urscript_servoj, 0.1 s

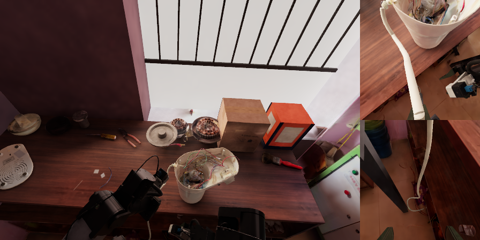R joints 74 108 6 66 0 0, 83 47 -4, 22 79 -58, 96 -27 -1, 56. L joints -41 50 67 -74 -1 -1, 151 122 266, 42 -35 -84, -64 -77 0, 5. Camera -77 49 907, 69 -2 -72, 1 -100 3
servoj([1.2936, 1.8864, 0.1128, 1.1595, -0.0062, -0.0007]) # right
rq_move(100) # right
servoj([-0.7139, 0.8729, 1.1729, -1.2950, -0.0091, -0.0113]) # left
rq_move(240) # left

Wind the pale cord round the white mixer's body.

rq_move(101) # right
servoj([-0.7147, 0.8728, 1.1729, -1.2950, -0.0091, -0.0113]) # left
rq_move(255) # left
